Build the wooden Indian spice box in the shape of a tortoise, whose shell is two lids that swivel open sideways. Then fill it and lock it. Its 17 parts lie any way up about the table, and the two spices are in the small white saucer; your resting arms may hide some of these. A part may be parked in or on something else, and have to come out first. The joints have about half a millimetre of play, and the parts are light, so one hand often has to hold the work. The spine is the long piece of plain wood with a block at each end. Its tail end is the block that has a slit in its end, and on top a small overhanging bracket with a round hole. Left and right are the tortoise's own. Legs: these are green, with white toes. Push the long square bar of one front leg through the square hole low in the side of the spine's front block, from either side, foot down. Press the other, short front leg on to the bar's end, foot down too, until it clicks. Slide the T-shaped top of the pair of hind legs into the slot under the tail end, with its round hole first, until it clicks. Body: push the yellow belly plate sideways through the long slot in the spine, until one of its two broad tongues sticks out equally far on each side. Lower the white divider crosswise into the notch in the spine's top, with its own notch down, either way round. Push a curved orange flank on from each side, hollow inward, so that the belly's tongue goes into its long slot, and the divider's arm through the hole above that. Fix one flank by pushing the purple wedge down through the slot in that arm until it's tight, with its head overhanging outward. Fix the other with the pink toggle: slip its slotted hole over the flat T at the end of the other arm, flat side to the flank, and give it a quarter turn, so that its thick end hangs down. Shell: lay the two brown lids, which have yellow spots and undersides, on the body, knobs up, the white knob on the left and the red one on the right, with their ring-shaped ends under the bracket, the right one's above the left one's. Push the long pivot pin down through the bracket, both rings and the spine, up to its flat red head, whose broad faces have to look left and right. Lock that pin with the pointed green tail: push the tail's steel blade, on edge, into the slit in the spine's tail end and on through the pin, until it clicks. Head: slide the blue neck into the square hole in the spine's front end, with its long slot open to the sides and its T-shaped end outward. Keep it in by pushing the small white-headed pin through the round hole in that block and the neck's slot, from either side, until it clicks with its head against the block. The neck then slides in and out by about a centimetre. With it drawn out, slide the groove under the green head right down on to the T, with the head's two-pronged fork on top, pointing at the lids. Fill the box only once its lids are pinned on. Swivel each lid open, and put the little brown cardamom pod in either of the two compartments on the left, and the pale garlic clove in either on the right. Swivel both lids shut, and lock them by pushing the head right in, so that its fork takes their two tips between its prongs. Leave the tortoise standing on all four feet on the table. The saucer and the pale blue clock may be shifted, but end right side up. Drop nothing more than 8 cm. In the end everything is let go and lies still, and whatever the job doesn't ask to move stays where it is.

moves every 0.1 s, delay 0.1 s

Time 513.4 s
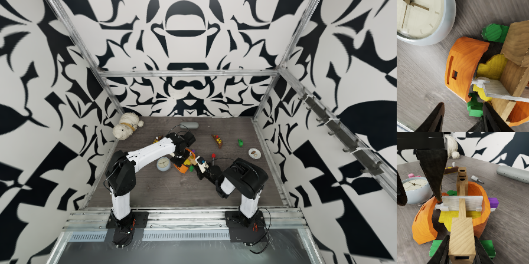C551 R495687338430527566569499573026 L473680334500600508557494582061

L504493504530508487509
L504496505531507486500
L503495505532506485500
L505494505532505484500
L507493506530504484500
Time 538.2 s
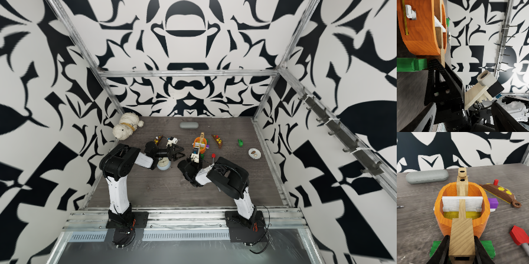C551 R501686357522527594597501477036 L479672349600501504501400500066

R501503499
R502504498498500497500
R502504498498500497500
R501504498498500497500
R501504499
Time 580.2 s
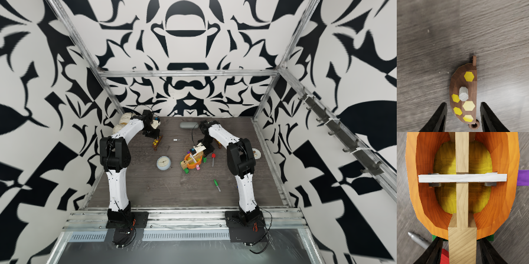C551 R508688355479597485444500583046 L422688390506597523597500475039

L504509506
L503510506
L503510506
L503508506
L503505505
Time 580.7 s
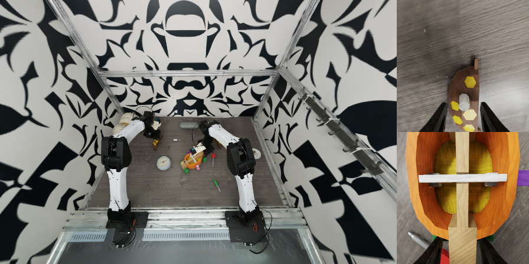C551 R508688355479597485444500583046 L422692391506597523597500475039

L502502504
L502501504
L502500504
L502500503
L502501502
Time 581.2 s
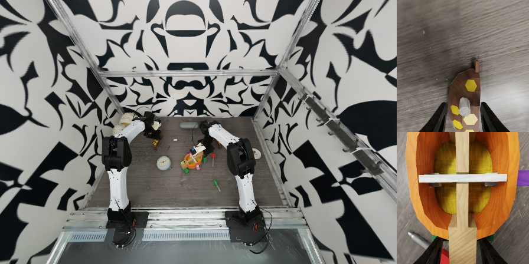C551 R508688355479597485444500583046 L422692391506597524597500475039

L502501502
hold
L501500501501500499460
L501500500500500499460
L501500500500500499482
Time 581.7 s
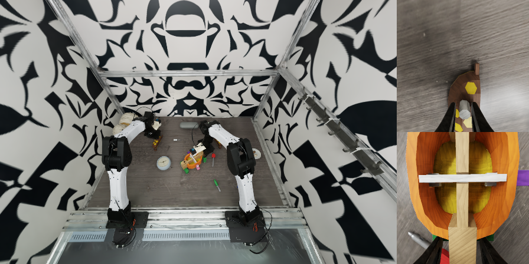C551 R508688355479597485444500583046 L422693392506597525597500475014

L500499499500500500489
L500499499500500500489
L500500499500500500489
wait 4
R504487502
R507473504
R506462506502504501500
R507459505502507502500
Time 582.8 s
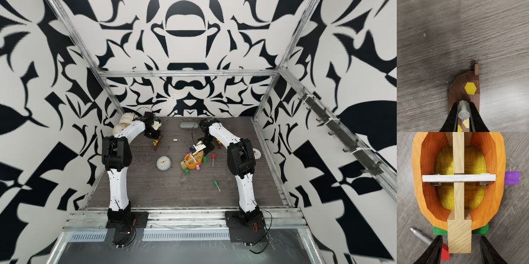C551 R508681357477597488445497583046 L422693392506597525597500475011

R502471500503513504500 L500487499
R495483498503517506500 L500474499
R491495498503519508500 L514468497500504500490
R488503501504519509500 L528464496501508500490
R489506506504517508500 L532467497502510500490
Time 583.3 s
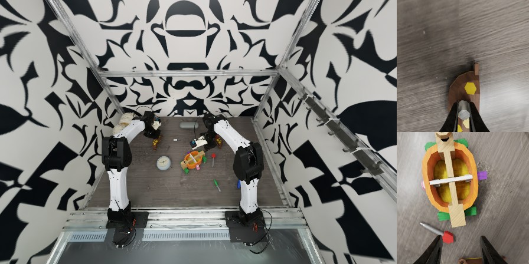C551 R508671356469595498461490591046 L425690391507597523596500473012

R488506507505516509500 L537469494502512499490
R487505507506516510500 L537470494503512499490
R487504505506515510500 L536470494503512499490
R487503504506515511500 L538469493504513499490
R486502504506515512500 L541467493505515498490
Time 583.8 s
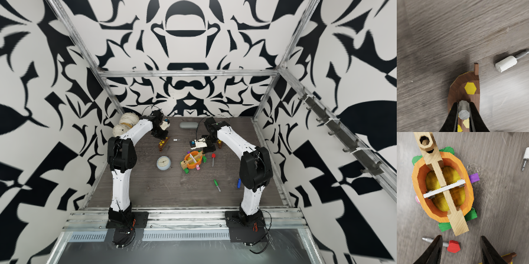C551 R507672354462592508480484597046 L440687386509598519592499460012

R487503503505514512500 L539468492504514498490
R487503503505514513500 L539466490505514497490
R487502503505514514500 L540465490505514497490
R488502502505513514500 L538467488505514497490
R488501501505513515500 L539464486505514497490
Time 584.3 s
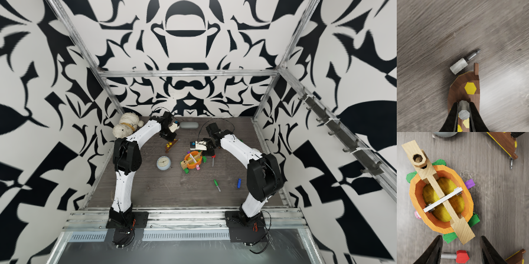C551 R505674351453586517499480598046 L456686381512598517583499445012

R488500500505513516500 L539463485505515496490
R489500499504512515500 L536461486505514496490
R489499498504512516500 L537460485506514495490
R489499498504512517500 L537460483506514495490
R490500496504511516500 L536461482505514495490
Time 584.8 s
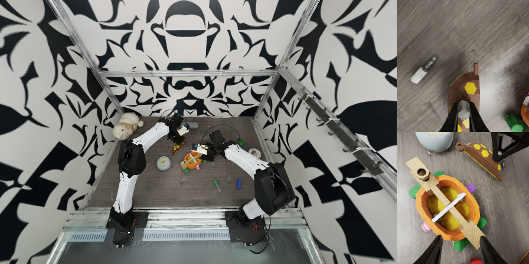C551 R504675346444579525515479597046 L469684374515598514574499433012

R491499495504511517500 L536461479505514495490
R491498494504511518500 L536462478505514495490
R492498494504510518500 L532463479504513496490
R493498491503510520500 L531464477504512495490
R494498488503510522500 L528465476504510495490
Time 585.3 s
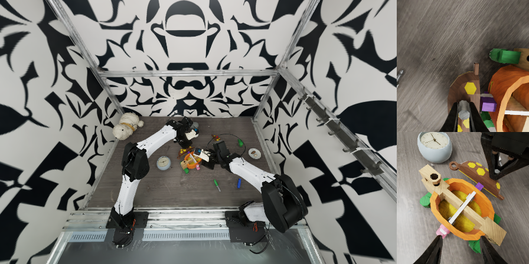C551 R504678339435568534532485593046 L484680364518598512561498421012

R494496492503508518500 L520468481504507495490
R494495492503507518500 L513471487503505496490
R494494494504507518500 L507474494503503496490
R497499489503506517500 L503476498502502496490
R497497493503505514500 L502476499502501496490
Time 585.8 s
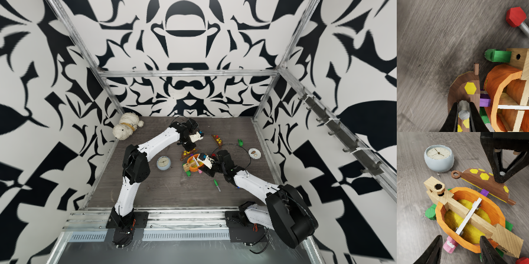C551 R505681330427557538543494590046 L489678359519597512557499418012

R496493497504504512500 L502476498502501496490
R496492499505503511500 L502476499502501496490
R497495497504502510500 L502477499502502496490
R498497497504502509500 L503479500503501496490
R498497497504502508500 L502487501502501497490
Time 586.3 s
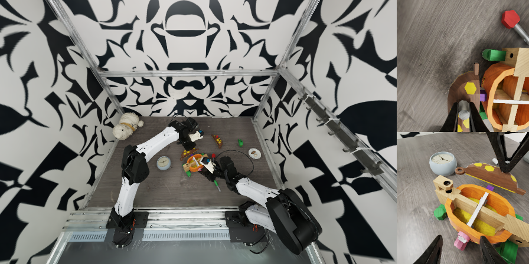C551 R505682327424550541546499589046 L489674359521597512557498418012

R499496497504502507500 L501496501
R499496497504502507500 L501504502
R498495499504501506500 L500506502
R498495501504501505500 L500506502
R497494503504501504500 L500506502
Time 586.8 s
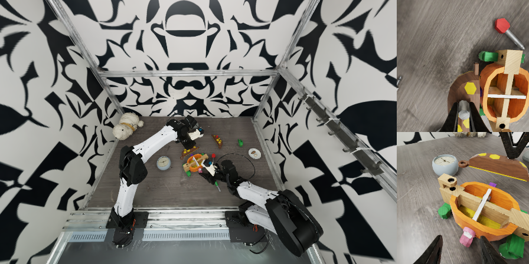C551 R506682325422546542548501588046 L489670359523596514556498417012

R498496502504501503500 L500506501
R498498502503501502500 L500506501
R499499501503501502500 L500505501
R499498503503501501500 L500505501
R500499503 L500505501
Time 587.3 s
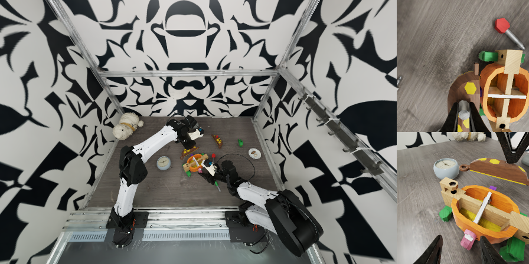C551 R505681325421543543548501588046 L489670359523596514556498417012

R500499503 L500505501
R500501502 L500505501
R501502502 L500505501
R501502501 L499505501
R501502500 L499504500
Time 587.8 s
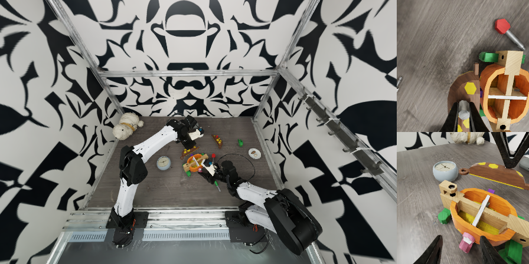C551 R505681326421542544548499588046 L490671359523596514556498417012

L499502500
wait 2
L502502497
L505503494500501501490
L507503492
L509502490500502500490
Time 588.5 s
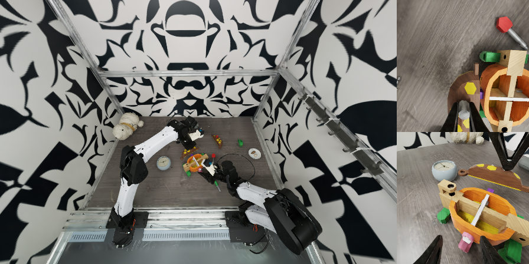C551 R505681326421542544549499587046 L490672358522597514555499417012

L510502490500502500490
L509501491500502500490
L509500492
L509501491501501500490
L508501491501501500490
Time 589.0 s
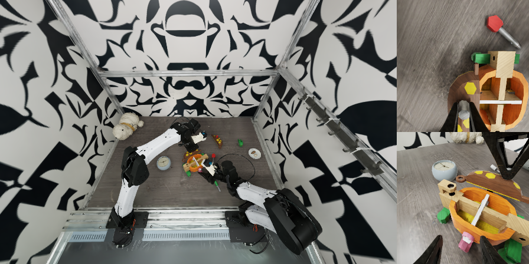C551 R505681326421543544549499587046 L493674355522597513552499415012

L508500491
L506497494
L504497494
L506496491
L507496488
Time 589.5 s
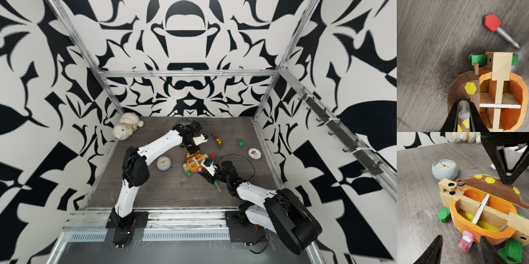C551 R505681326421543544549500587046 L495675354521597514552501414012

L509496486
L510497484
L510497482498501498490
L510497480497501498490
L509497481497501498490
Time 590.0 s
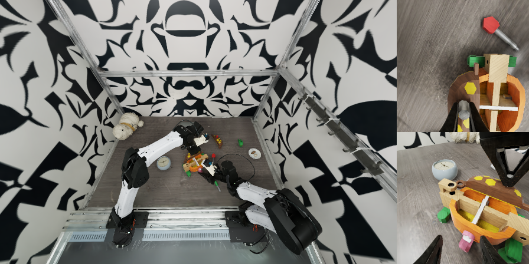C551 R505681326421543544549500587046 L496675353521596516552503415012

L508497480496501498490
L510498478496501498490
L510498478495501498490
L509498479495500497490
L508498481495500497490
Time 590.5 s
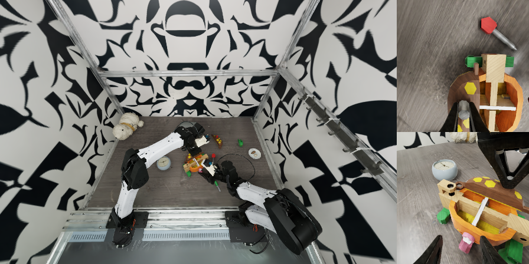C551 R505681326421543544549500587046 L497675352520596518551505414012

L507498482494500497490
L507498482494500497490
L507498482494500497490
L507498483495501497490
L505498486495501498490
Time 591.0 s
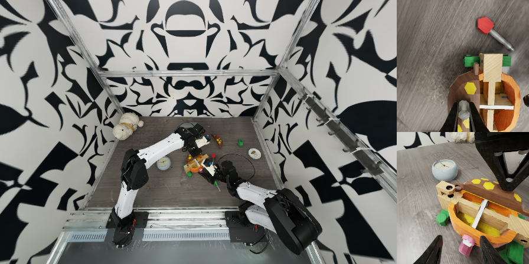C551 R505681326421543544549500587046 L499675349521596516552503414011

L501498492497500499490
L498498497
L495498502
L493498506
L493498506
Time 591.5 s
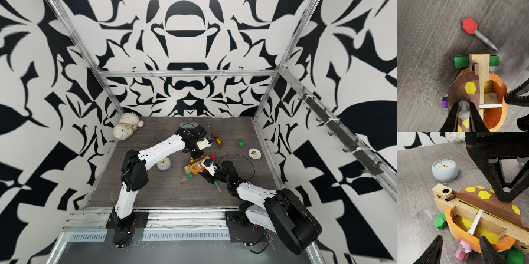C551 R505681326421543544549500587046 L501675345524596512551498414012

L493498505
L494498505
L495498504
L496498503
L497498503
L497498503
L498499503
L499499503
L500499503
